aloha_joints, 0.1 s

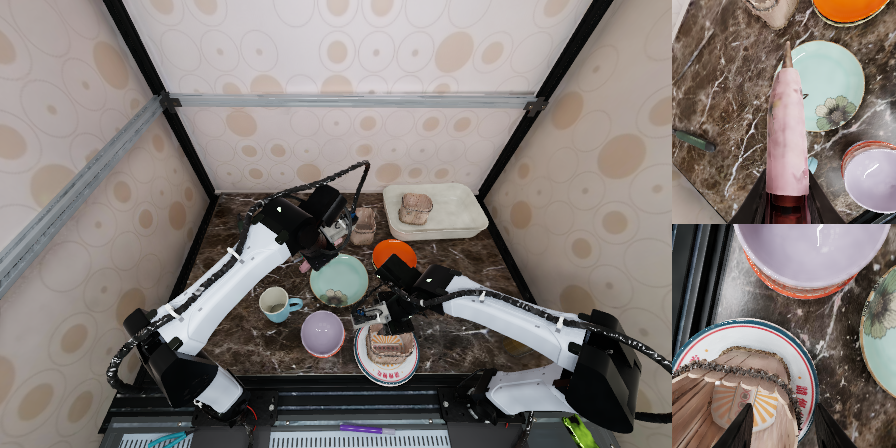R joints 48 84 59 -51 -16 -55, 170 -56 103, -5 36 -93, 97 23 4, 44. L joints -39 93 100 -74 -10 18, 301 97 257, 42 -12 -90, -76 -60 -27, 23. Camera -57 66 794, 64 -2 -77, -1 -100 1
[-0.682, 1.625, 1.749, -1.286, -0.180, 0.306, 0.25, 0.834, 1.467, 1.028, -0.887, -0.283, -0.961, 0.48]

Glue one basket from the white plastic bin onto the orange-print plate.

[-0.682, 1.625, 1.749, -1.286, -0.180, 0.306, 0.00, 0.817, 1.451, 1.069, -0.989, -0.293, -0.994, 0.48]
